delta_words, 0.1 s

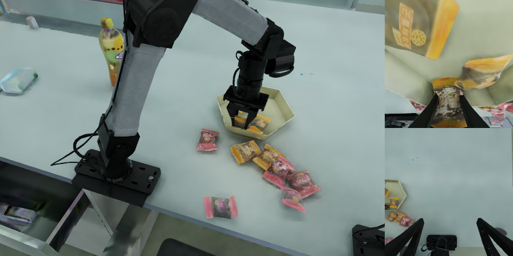R 533 244 401, 14 89 43, 95 0 -30, 95. L 125 516 493, -7 99 -15, 91 0 -40, 30. Camera 551, -1 73 68, 100 1 0

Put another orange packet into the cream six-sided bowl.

R right 0 L right 1 up 14 away 13 tipaway 9 cw 1 tipright 5 close 1
